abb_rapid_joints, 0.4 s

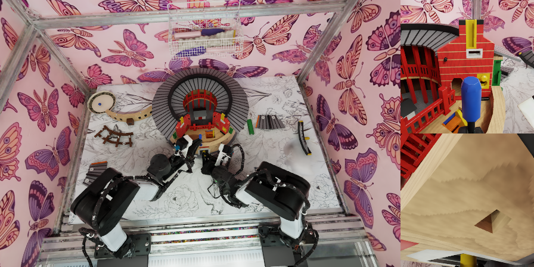R joints 51 115 30 65 25 57, 322 -24 49, 86 38 -34, 3 -71 -71, 11. L joints -37 108 31 77 14 1, 339 1 159, 64 -77 0, -77 -64 0, 4. Camera 25 7 869, 44 -2 -90, -6 -100 -1
T_ROB_R: MoveAbsJ [50.7,115.2,29.7,64.9,24.5,56.7], vmax, fine, tool0;
T_ROB_R: g_MoveTo 11.4;
T_ROB_L: MoveAbsJ [-36.8,108.4,31.5,76.7,14.4,1.4], vmax, fine, tool0;
T_ROB_L: g_MoveTo 3.8;

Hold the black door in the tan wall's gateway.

T_ROB_R: g_MoveTo 0.0;
T_ROB_L: MoveAbsJ [-36.8,113.1,31.3,81.4,14.6,1.7], vmax, fine, tool0;
T_ROB_L: g_MoveTo 0.0;
